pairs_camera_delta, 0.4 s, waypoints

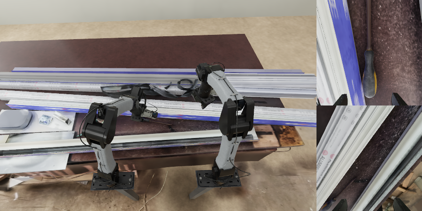R 233 -9 912, 2 56 83, 52 70 -48, 56. L -98 65 1009, 20 35 91, -19 93 -32, 54. Camera 974, -2 -56 -83

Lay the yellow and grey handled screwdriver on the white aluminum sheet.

R: position x=+0 y=+0 z=+0 rotation rx=+0.0 ry=+0.0 rz=+0.0 grip=+1 | L: position x=+5 y=+31 z=+80 rotation rx=+3.2 ry=+0.7 rz=-0.3 grip=-14
